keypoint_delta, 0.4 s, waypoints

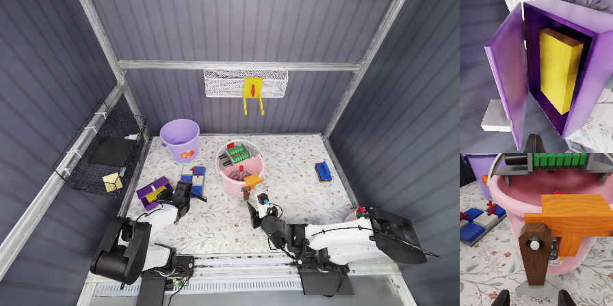R 100 722 342, -41 28 87, 90 0 43, 39. L -314 784 403, -74 45 50, 28 88 -37, 0. Camera 878, 1 76 64, 100 -1 0

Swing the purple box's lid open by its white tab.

R500500500504500502496500498 L486508514504500506504500506
